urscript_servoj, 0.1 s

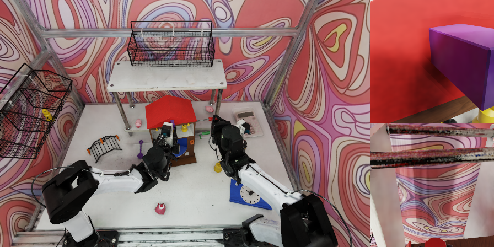R joints 23 71 39 24 15 90, 393 -188 263, 98 13 -13, -12 -4 -99, 14. L joints -55 100 48 55 -41 6, 359 -6 239, 98 -21 3, -21 -98 -6, 22. Camera -123 -58 873, 63 -1 -78, -2 -100 -1
servoj([0.4060, 1.2430, 0.6816, 0.4161, 0.2538, 1.5784]) # right
rq_move(213) # right
servoj([-0.9541, 1.7393, 0.8355, 0.9608, -0.7190, 0.0975]) # left
rq_move(188) # left

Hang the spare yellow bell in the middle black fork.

servoj([0.4539, 1.2554, 0.6973, 0.4056, 0.2628, 1.5937]) # right
rq_move(222) # right
servoj([-0.9543, 1.7382, 0.8346, 0.9613, -0.7181, 0.0975]) # left
rq_move(220) # left
